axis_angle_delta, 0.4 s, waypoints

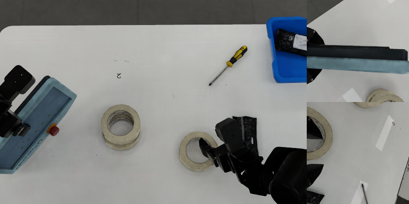R 406 -107 87, 56 32 -77, 50 -86 0, 45. L 415 406 202, 17 -3 -99, -62 -78 -8, 27. Camera 138 58 1154, 33 0 -94, 0 -100 0

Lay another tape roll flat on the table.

right position: 1.5 4.9 2.1; rotation: 0.08 0.03 1.00 4.0; gripper: 4.6
left position: 0.2 0.2 0.1; rotation: 0.19 -0.04 -0.98 17.1; gripper: 0.0
